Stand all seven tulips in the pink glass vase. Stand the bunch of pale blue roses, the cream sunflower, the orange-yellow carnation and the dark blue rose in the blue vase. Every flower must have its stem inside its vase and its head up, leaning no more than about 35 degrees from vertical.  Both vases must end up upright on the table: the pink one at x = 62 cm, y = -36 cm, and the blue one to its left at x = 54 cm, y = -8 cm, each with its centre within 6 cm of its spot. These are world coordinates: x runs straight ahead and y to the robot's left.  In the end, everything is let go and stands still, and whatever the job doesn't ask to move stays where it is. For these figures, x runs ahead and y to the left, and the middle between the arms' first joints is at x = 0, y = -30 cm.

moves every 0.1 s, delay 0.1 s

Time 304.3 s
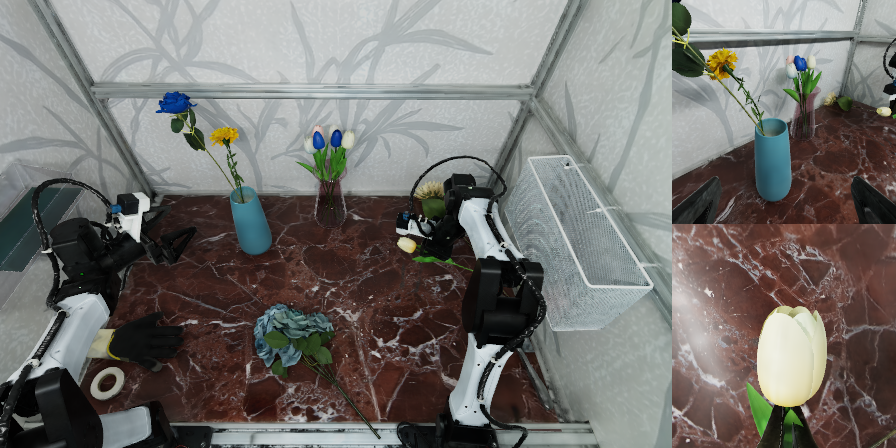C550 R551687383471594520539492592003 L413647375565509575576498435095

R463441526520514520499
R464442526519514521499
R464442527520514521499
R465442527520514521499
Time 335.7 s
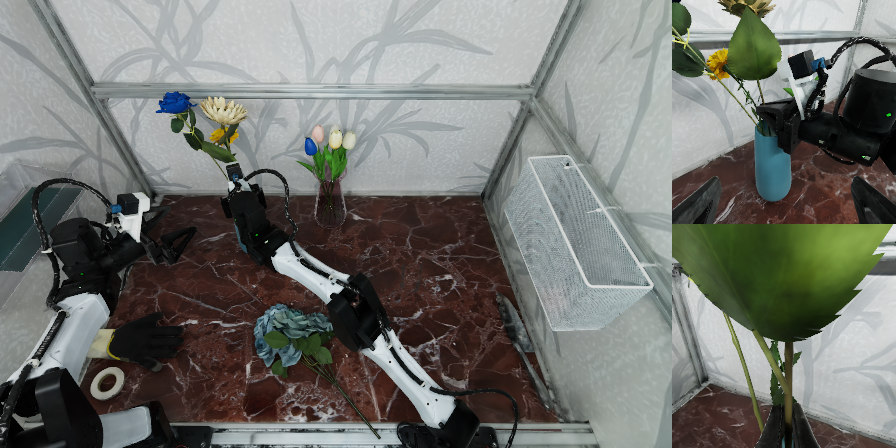C550 R432658417466498594594500534004 L413647375565509575576498435095

R503494500500500503500
R503494500500500503500
R503495500
R503495500
R502495499
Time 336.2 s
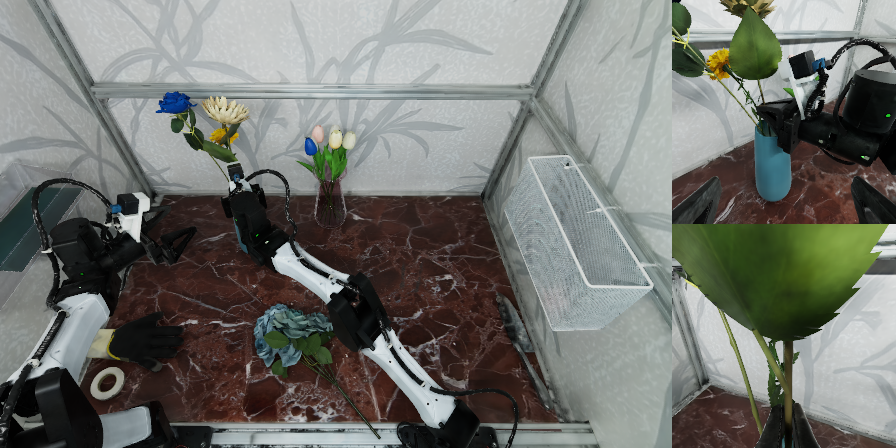C550 R433658417467497594594502533004 L413647375565509575576498435095

R501495498
R500495497
R500495498
R500495498
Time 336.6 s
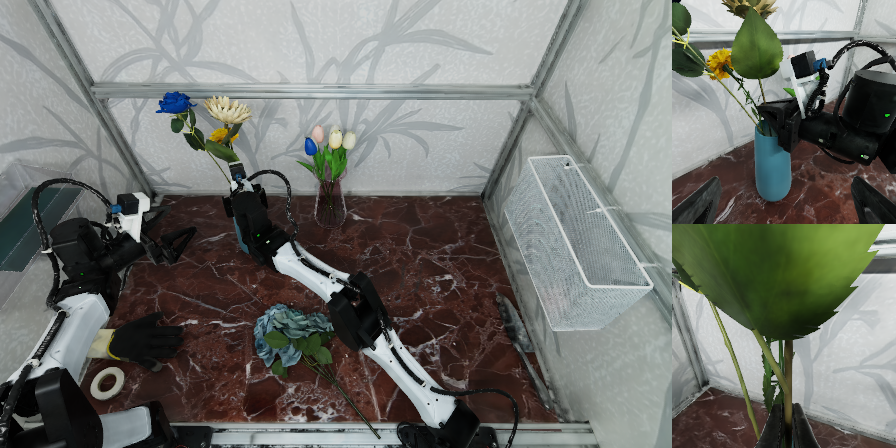C550 R433658417467497594594503533004 L413647375565509575576498435095

R500495498
R500495499
R500495499
R500496500
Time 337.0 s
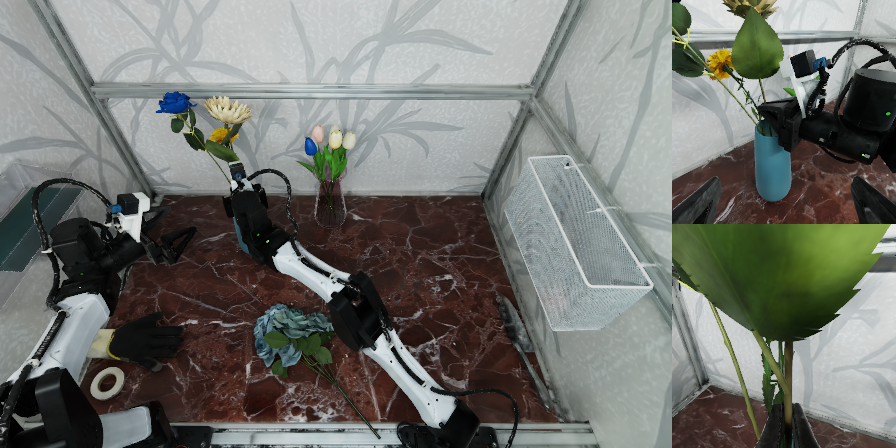C550 R433658417467498594594503533004 L413647375565509575576498435095

R500496500
R500496500
R500496500
R500496500
R500496500
R500496500501500501525
R500496500501500501525
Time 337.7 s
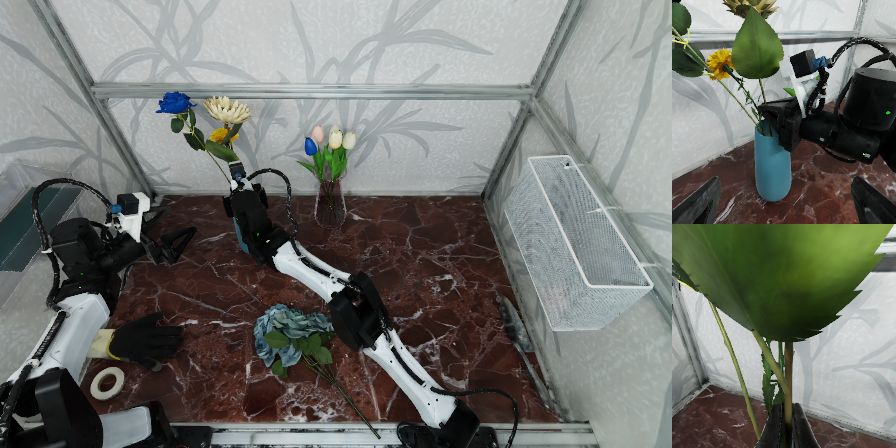C550 R433658417467499594594502533013 L413647375565509575576498435095

R500497500501500501515
R500498500
hold
hold
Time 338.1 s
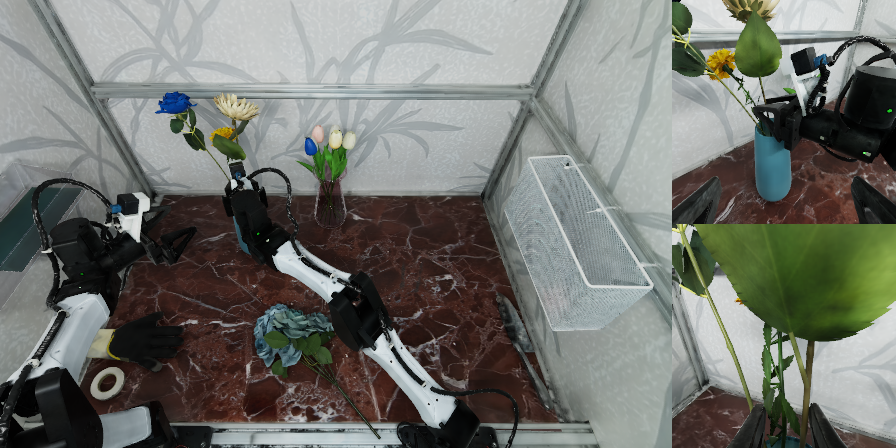C550 R433657417467498594594502533028 L413647375565509575576498435095

R501499497
R502499495
R506500485
R510499476
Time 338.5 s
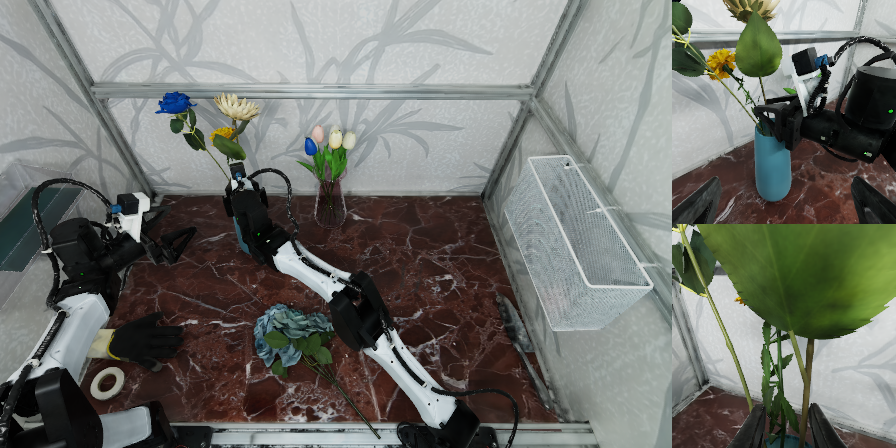C550 R434658416467499594594502533028 L413647375565509575576498435095

R513497465
R513490458503500503500
R510489461503500504500
R513494462501499502500
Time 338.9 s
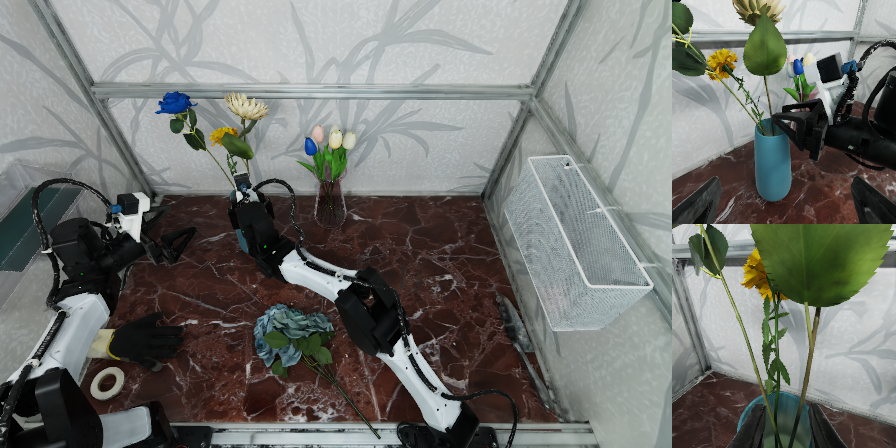C550 R439657404466501594594501534028 L413647375565509575576498435095

R517502463498499500500
R522512462496498497500
R515509474497499499500
R514510473496498499500
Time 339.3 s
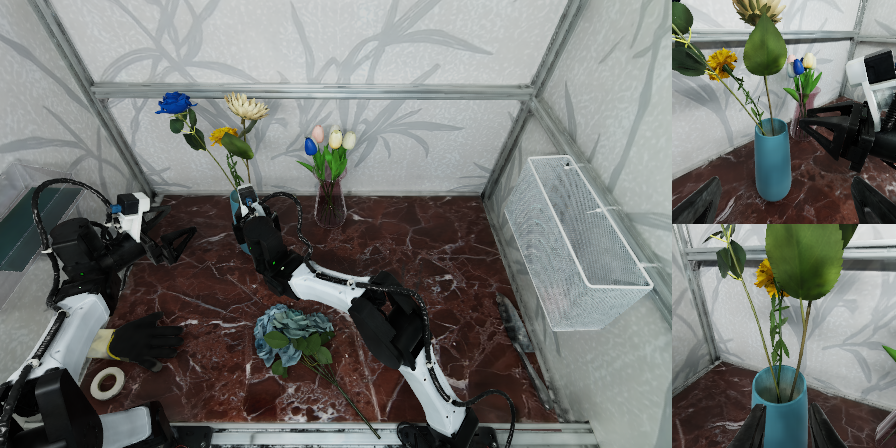C550 R444657393463503593593499537028 L413647375565509575576498435095

R516514470494497498500
R521522462492496495500
R514516469493496497500
R513515469493495497500
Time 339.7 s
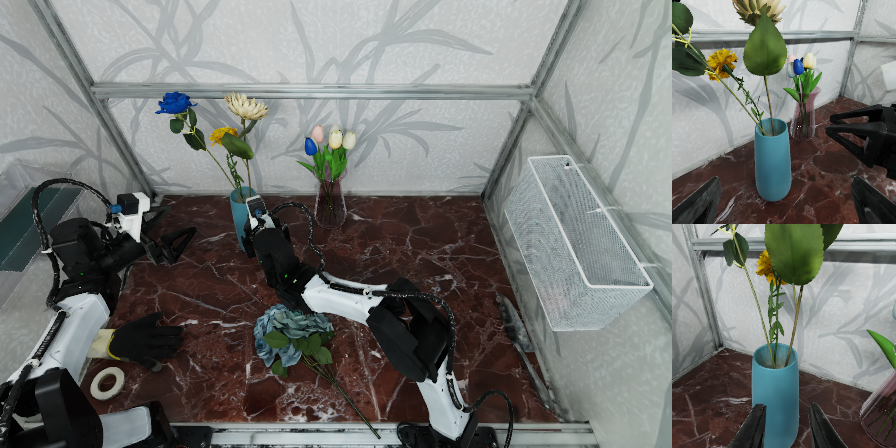C550 R451658384461508592592498539028 L413647375565509575576498435095

R514521467491495495500
R519530461489494492500
R513527469490495494500
R513526469490494494500
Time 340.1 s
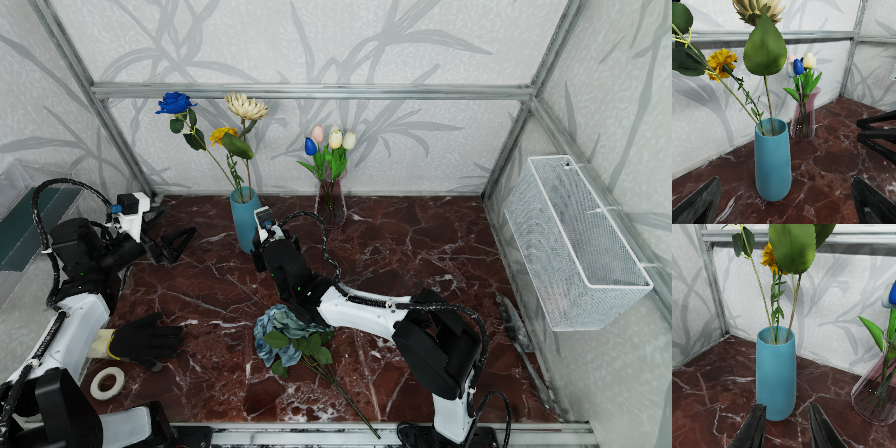C550 R456659374458514590590497543028 L413647375565509575576498435095

R515529467489494493500
R520535461487493491500
R514529468489494493500
R514529468489494493500
